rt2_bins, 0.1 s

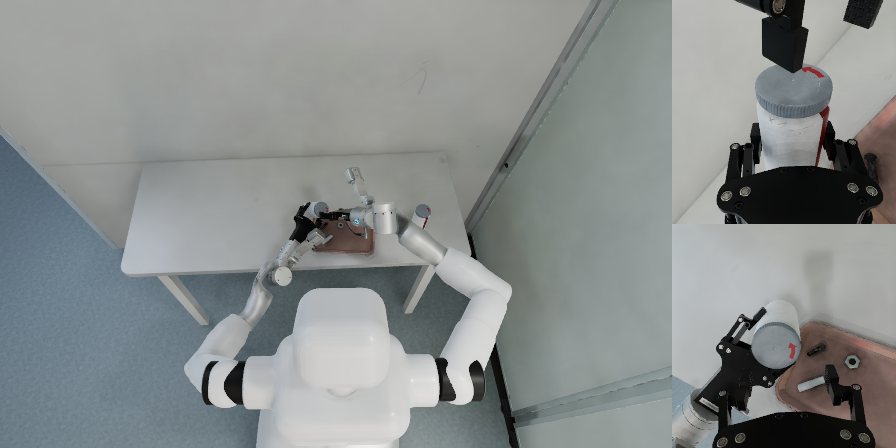R 542 9 167, 52 51 -69, 39 -86 -34, 66. L 586 72 106, 90 -43 3, -32 -70 -64, 52. Camera -147 31 1257, 51 -3 -86, -1 -100 2

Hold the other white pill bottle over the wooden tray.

0 123 119 126 128 122 128 1 126 120 127 121 135 128 211
